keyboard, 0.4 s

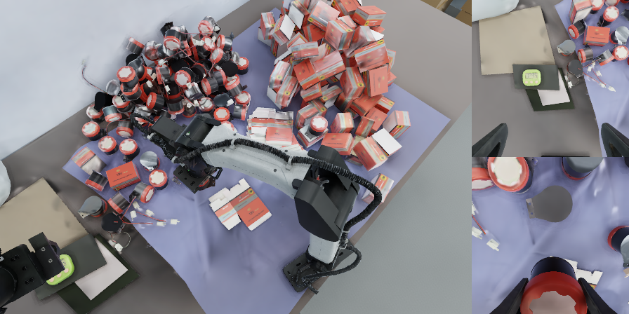R -99 682 270, -11 99 9, 64 1 76, 50. L -355 501 41, -26 89 38, 85 2 53, 94. Camera 800, 0 90 43, 100 0 0

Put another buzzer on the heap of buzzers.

R> a52 f12 s24 q3 x6
